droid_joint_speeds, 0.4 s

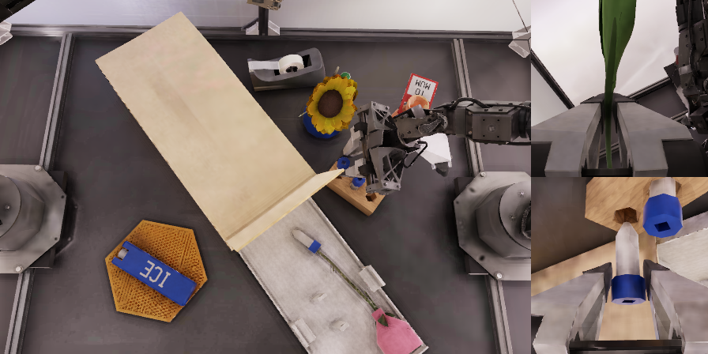R joints -28 -10 52 38 25 118, 94 -149 89, -3 53 -85, -100 -5 1, 22. L joints 34 14 -21 -67 44 92, 215 -96 437, -12 -98 -16, -90 17 -39, 4. Camera -148 -5 773, 30 0 -95, 1 -100 1

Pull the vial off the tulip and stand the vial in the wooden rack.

[-0.01, 0.07, 0.04, 0.16, -0.08, -0.18, 1.00, 0.00, 0.00, 0.00, 0.00, 0.00, 0.00, 1.00]
